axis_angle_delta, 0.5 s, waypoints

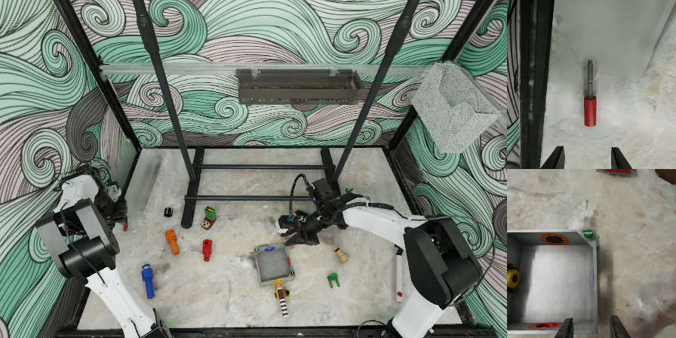R 276 -41 87, -12 69 -71, 98 17 0, 25. L 351 521 59, 2 1 -100, 22 -97 0, 34. Camera -52 74 844, 63 -1 -78, -1 -100 1

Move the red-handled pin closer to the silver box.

right position: 0.0 0.0 0.0; rotation: -0.85 -0.47 0.22 0.1; gripper: 2.5
left position: 0.2 -0.2 -4.3; rotation: 0.31 -0.92 -0.23 1.6; gripper: 3.4
